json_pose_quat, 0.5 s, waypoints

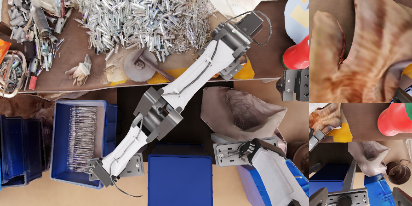R 188 -331 200, 19 -3 -98, -13 -99 1, 91. L 320 -189 16, 6 -8 -99, -83 -56 0, 87. Camera 146 -23 699, 10 11 -99, -14 -98 -13
{"right": {"position": [0.188, -0.331, 0.200], "rotation": [0.011, 0.993, -0.066, 0.098], "gripper": 0.091}, "left": {"position": [0.320, -0.189, 0.016], "rotation": [0.024, 0.882, -0.469, 0.044], "gripper": 0.087}}

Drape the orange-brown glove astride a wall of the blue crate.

{"right": {"gripper": 0.092}, "left": {"position": [0.298, -0.097, 0.162], "rotation": [0.042, 0.910, -0.401, 0.093], "gripper": 0.084}}
